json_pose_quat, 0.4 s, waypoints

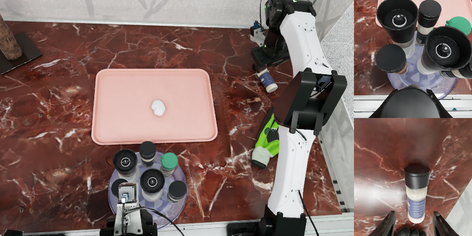R 502 -391 71, 6 -23 -97, 28 -93 24, 51. L 63 32 130, 67 -4 -74, 0 -100 5, 38. Camera 7 -1 711, 43 -11 -89, -6 -99 10
{"right": {"position": [0.502, -0.391, 0.071], "rotation": [0.119, 0.982, 0.143, 0.014], "gripper": 0.051}, "left": {"position": [0.063, 0.032, 0.130], "rotation": [0.022, 0.933, 0.007, 0.359], "gripper": 0.038}}

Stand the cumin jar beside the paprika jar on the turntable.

{"right": {"position": [0.499, -0.397, 0.067], "rotation": [0.134, 0.981, 0.141, -0.001]}, "left": {"position": [0.074, 0.042, 0.127], "rotation": [0.005, 0.927, -0.003, 0.376], "gripper": 0.000}}
